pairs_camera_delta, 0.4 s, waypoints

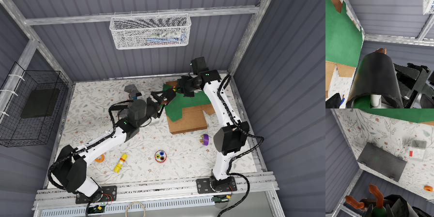R 71 -93 882, -60 15 78, 10 99 -11, 14. L 4 -45 839, 64 -54 55, 11 -64 -76, 93. Camera 962, -1 -51 -86

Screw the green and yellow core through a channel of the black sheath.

R: position x=+0 y=+0 z=+0 rotation rx=+0.1 ry=+0.0 rz=+0.0 grip=-14 | L: position x=-2 y=+8 z=+9 rotation rx=-1.7 ry=-0.7 rz=+0.4 grip=+1
